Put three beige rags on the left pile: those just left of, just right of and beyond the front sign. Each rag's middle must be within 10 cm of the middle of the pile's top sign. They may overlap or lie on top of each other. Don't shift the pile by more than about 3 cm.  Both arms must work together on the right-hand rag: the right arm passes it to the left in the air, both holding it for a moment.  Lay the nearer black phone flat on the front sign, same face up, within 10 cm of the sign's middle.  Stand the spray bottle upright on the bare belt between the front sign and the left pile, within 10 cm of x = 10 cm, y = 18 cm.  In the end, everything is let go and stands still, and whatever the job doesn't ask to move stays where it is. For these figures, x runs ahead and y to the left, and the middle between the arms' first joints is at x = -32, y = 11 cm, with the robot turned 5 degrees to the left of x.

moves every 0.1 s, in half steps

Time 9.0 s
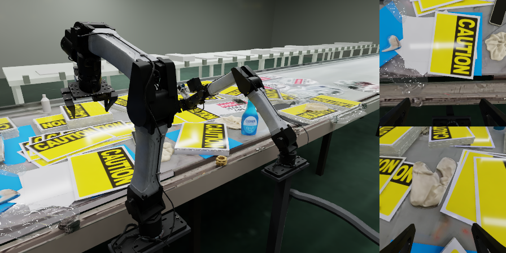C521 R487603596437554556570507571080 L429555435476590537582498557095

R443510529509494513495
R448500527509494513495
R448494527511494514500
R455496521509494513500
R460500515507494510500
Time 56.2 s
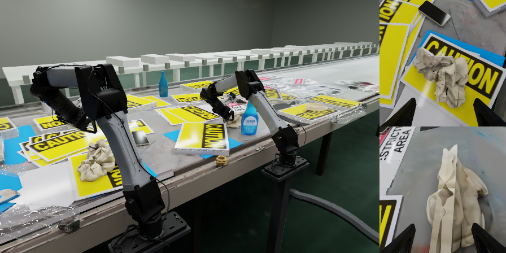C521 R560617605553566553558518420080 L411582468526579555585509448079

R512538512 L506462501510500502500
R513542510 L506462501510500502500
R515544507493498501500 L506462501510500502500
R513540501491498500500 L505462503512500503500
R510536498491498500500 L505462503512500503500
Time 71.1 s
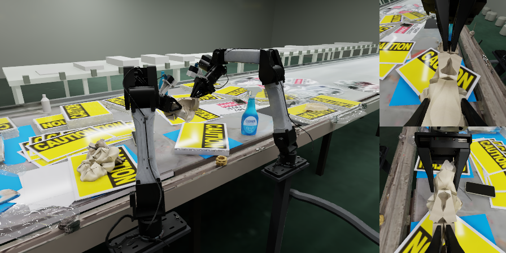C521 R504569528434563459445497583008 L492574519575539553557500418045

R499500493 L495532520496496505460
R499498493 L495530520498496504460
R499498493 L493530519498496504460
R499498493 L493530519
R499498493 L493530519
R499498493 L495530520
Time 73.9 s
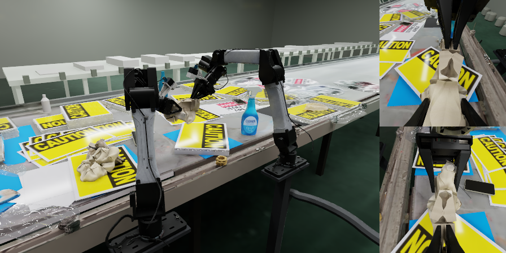C521 R505571529435565461445496584008 L492578521576539552557500418045

R497486488494498504493 L497506505
R498486486493496506493 L496506505
R498484486491496505493 L497504503
R498484486491496505493 L497504503
R498484486491496505493 L497504503
R496484485491496505493 L497504503
R496484485491496505493 L497504503
R496484485491496505493 L497504503
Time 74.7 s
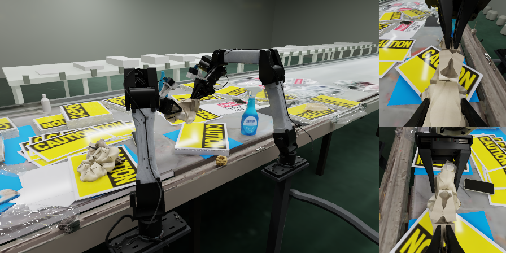C521 R505571529435565461446496584008 L492578521575540553558500418045

R496484485491496505493 L497504503
R496484485491496505493 L497504503
R496484485491496505493 L497504503
R498484486491498505493 L497502503
R498486486493498506493 L497504501
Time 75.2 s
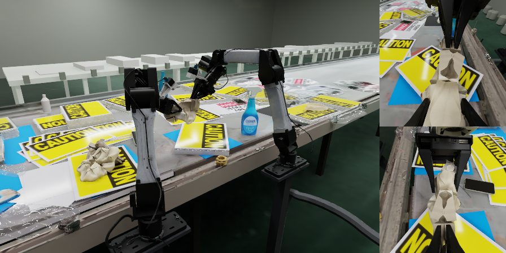C521 R505571529435565461445496584008 L492578521575541552558500418045

R498486486493498506493 L497502501
R498486486493496506493 L497504501
R498486486493496506493 L497502501
R498486486493496506493 L497502501
R498486486493498506493 L497502501
R496486485493498506493 L497502501
R495486487493498506493 L497502503
R497486488493498506493 L497502503
R497488488493498506493 L497502503
R497486488493498506493 L497502503
R497486488493498506493 L497502503
R497488488493498506493 L497502503
R497488488493498506493 L497502503
R497486488493498506493 L497502501
R497488488493498506493
R497488488493498506493
R497488488493498506493
R497488488493498506540
R497488488493498506540
R500496496499500502540
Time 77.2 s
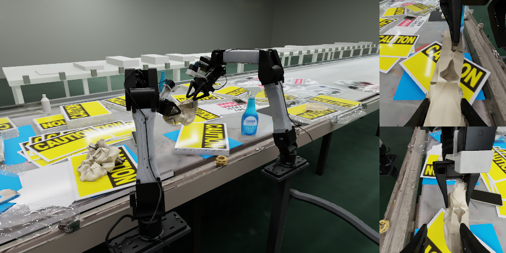C521 R503567523434557452441500581047 L490581523571544555561502421045

R509514528512508492526 L507482485502508492490
R513522543520512490520 L510474483502510490490
R515526549522514486508 L510474483502510490490
R515528549524514487500 L512474484502510490490
R514528551524514487500 L512476484502510490490
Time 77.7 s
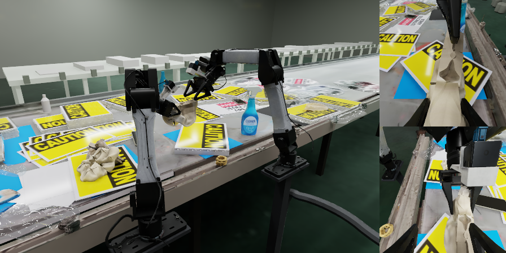C521 R502565520434553447439502579072 L490582524570545556561502421045

R514528551524514487500 L512474484502510490490
R514528551525514485500 L510474483502510490490
R514530551525514485500 L510474483502510490490
R514530551525514485500 L510474483502510490490
R513530552525514485500 L512474484502510490490
R524524562526524488510 L488462468509506495490
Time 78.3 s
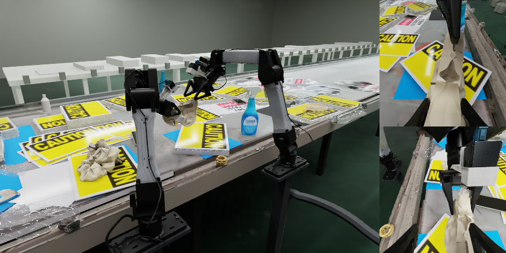C521 R502565520434553447439503579073 L490582524570545555561502421045

R536518570528534491510 L465452455516502503490
R546512576529544494505 L445440442522498510490
R538514575529538494500 L455430455524500509490
R532514583529542494510 L455422455530500516490
R532524588528548493510 L454434452531498519490
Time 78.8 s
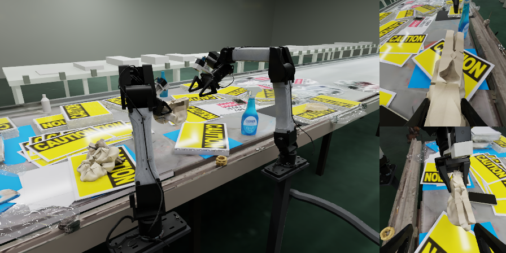C521 R508561522426550456449500586089 L480577517565545562564511424044

R537532587526550492505 L452446447528498520490
R541524592527558495500 L439446446531494523490
R541518598530562496500 L432442447536492527490
R533522595527558495500 L449450452532494526490
R534524599526564496500 L449452452535494529490
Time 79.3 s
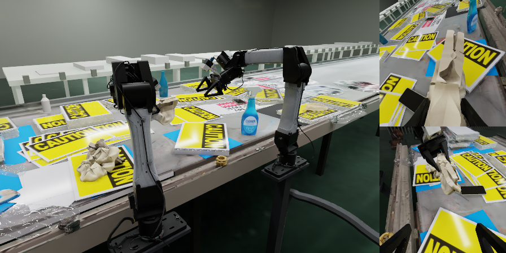C521 R515561525417547471466499594091 L467573508553544572567530432044

R536530603523570497500 L445458453539494531490
R533532597522562495500 L459464459530496525490
R535522602523566497500 L450462460534494527490
R535518606523572502500 L449460459539492531490
R545528607519580502500 L441464446541490536490
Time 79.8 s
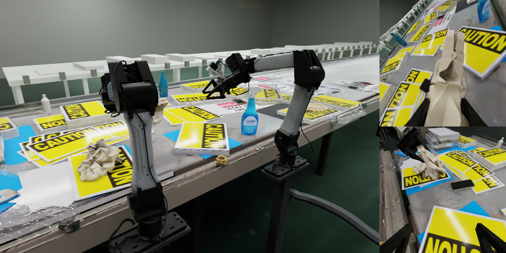C521 R521565527411544488487501599091 L457573500540540582566549443044

R551520609520586505500 L431460444545488541490
R550510616521588507500 L428456445547490541490
R552506616520590509500 L432458447544490542490
R544502610519576507500 L456458462536496532490
R546498609519576507500 L462462463532500530490
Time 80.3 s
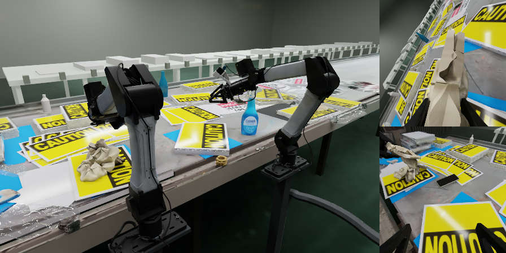C521 R527568531409540511514503599091 L441573490522531593560570463044

R551498609518578508500 L458464458533502528490
R552500603517576506500 L465472457529504524490
R556498598519576507500 L456476453527504523490
R560494598521576507500 L457480454524506524490
R563496593520576509500 L459488455523506522490
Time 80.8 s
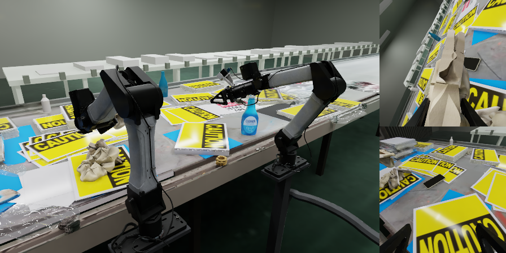C521 R532571535412537531535505594091 L428572482513521597552582476044

R565494587521576507500 L454504452518506517490
R567492584523576508500 L453512454517508516490
R572492582523578508500 L449512452517508516490
R566488581521570507500 L472504465514510513490
R577488577523576508500 L500494480508512510490
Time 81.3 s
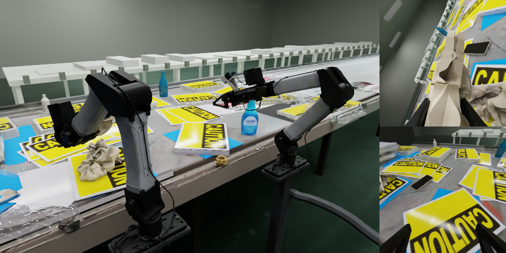C521 R537574537419534547552505586091 L415577474507515599548586484044

R589490574526584510500 L519488491507514508490
R603496567526590510500 L524488496505514504490
R613492570528596511500 L521490497505512504490
R619488572529600513500 L520492496504510502490
R625488569528602515500 L518494495502510501490
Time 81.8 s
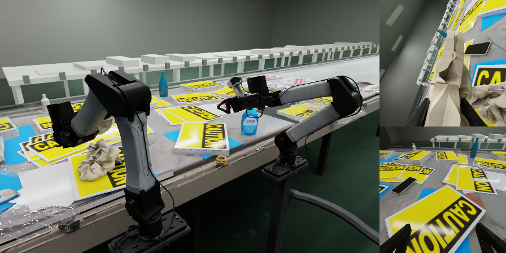C521 R545579536433529568571501570091 L415575474509513599545588485044

R631488565528604515500 L518496495502510501490
R636484563527606517500 L518496495502508501490
R639484562529606518500 L518496495500508500490
R644486560529608518500 L518496495500508500490
R643486557527604517500 L518496495500508500490
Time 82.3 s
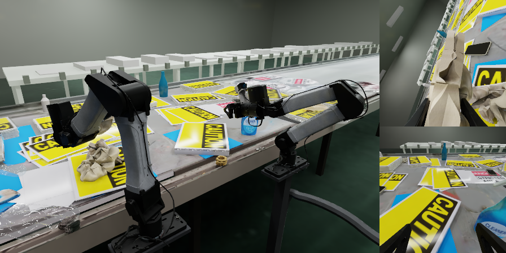C521 R556583540459521589591499542091 L415575474509513599544588485044

R639482553527598517500 L518496495501508498490
R629482546526590516500 L518498495501508498490
R621478538524582515500 L515496496501508498490
R613474532524574515500 L515498496501506498490
R606474527522568515500 L513498495501506498490
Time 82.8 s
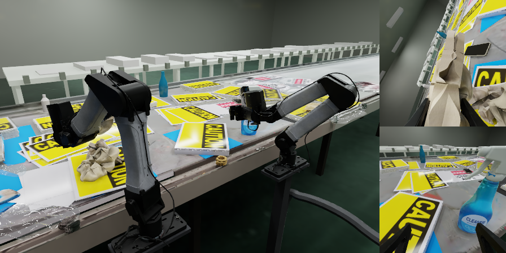C521 R564586545480516597598498520091 L416575474510513599544588484044

R604476524520566514500 L513496495
R601482520519564511500 L513496495
R600484517517562510500 L512496497
R601486516517562510500 L512496497
R596482511517558510500 L512496497
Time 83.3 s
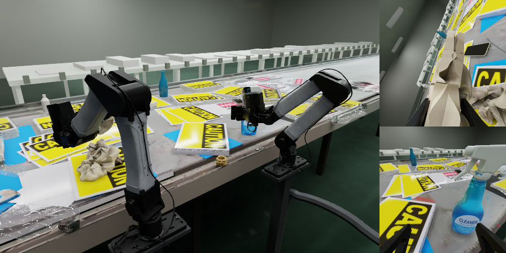C521 R568587547490513599599499510091 L416575474510513599544588484044

R591480509516554509500 L512496497
R586480504516550509500 L513496495
R584480504514548509500 L511496496
R584482504514548509500 L508496497
R582484503513548506500 L506496496
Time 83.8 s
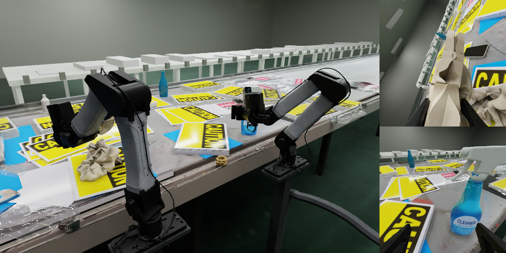C521 R568586548492512599600500509091 L417576473512512599544588484044

R582482503513548506500 L506496496
R582484503513548506500 L505496498
R582484505513546506500 L505496498
R580484504513546506500 L505494498
R581486502511546505500 L503496497
